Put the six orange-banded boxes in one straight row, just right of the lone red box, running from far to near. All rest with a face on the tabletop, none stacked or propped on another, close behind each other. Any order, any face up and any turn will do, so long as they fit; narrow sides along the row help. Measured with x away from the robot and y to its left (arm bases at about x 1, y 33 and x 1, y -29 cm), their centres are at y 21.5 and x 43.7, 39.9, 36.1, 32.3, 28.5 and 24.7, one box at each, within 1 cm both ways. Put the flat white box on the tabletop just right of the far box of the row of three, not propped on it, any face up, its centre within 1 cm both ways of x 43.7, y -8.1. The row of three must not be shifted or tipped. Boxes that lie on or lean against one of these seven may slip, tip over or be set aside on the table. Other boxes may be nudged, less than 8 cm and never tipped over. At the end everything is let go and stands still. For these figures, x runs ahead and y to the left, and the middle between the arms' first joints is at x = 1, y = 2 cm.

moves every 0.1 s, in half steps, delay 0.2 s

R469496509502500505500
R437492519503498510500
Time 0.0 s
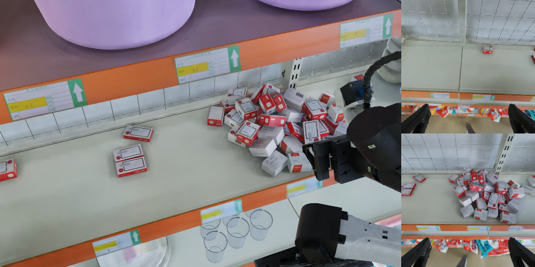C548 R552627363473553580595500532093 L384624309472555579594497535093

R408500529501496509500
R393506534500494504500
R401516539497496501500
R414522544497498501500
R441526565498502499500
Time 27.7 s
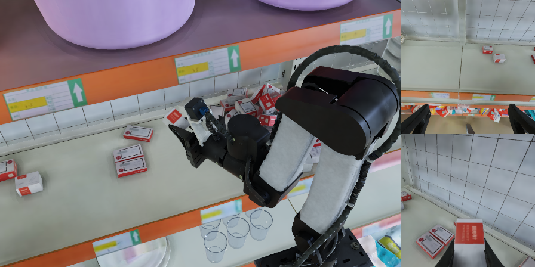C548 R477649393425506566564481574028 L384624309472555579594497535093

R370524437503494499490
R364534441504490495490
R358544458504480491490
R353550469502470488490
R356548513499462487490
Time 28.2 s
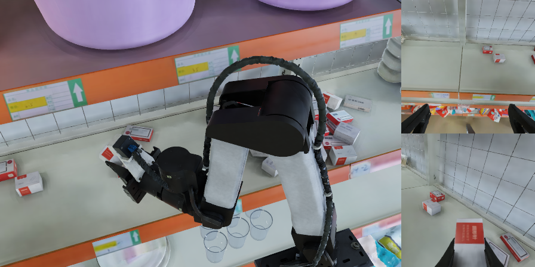C548 R444657377417509555552477582028 L384624309472555579594497535093

R357550543495456485490
R374552565489448483490
R394554575482442480490
R426552553475438475490
R447546527471436474490
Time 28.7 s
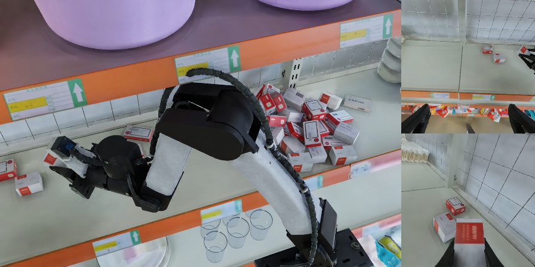C548 R414665388407515534530477592028 L384624309472555579594497535093

R471542504468438471490
R483542494467440468490
R494542489468448466490
R502542490473456464490
R506540490479468466490
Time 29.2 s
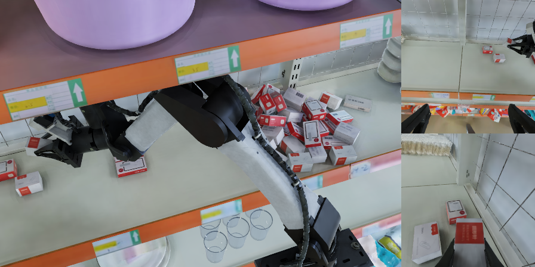C548 R404667396405530499496489599028 L384624309472555579594497535093

R506540490482476468490
R499540480487482472490
R494538476493488474490
R495532481495492481490
R493522484497496486490
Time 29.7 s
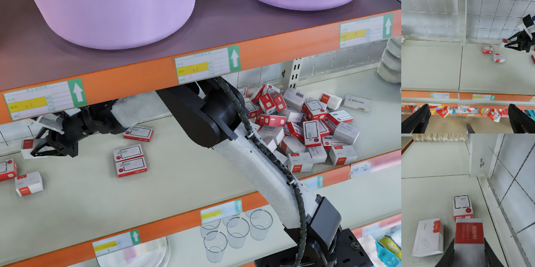C548 R402670396412544485482498598028 L384624309472555579594497535093

R495516490497496490490
R498512493
R501510498
R503510499
R500506500
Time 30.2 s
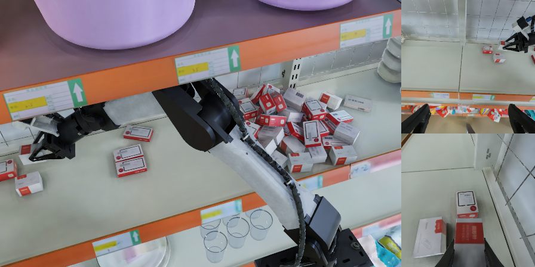C548 R401672394415549482479500598028 L384624309472555579594497535093

R500504500
hold
hold
hold
hold
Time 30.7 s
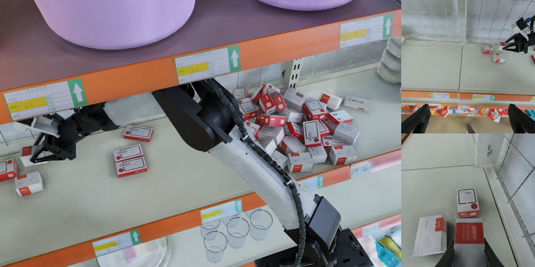C548 R401673394415550482479501598028 L384624309472555579594497535093

hold
R490508498
R481516495499498502490
R473524492
R470528489499496502490
R475522488
R478514491
